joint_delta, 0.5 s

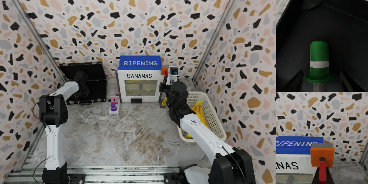R joints 16 77 54 22 15 0, 438 -226 330, 100 2 -1, 2 -100 0, 9. L joints 0 141 116 -42 -22 -28, 561 369 25, 37 36 -85, 57 -82 -10, 65. Camera -60 -57 795, 64 -2 -77, -1 -100 1

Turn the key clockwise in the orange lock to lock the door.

R500500500499500500496 L500501509501497497499
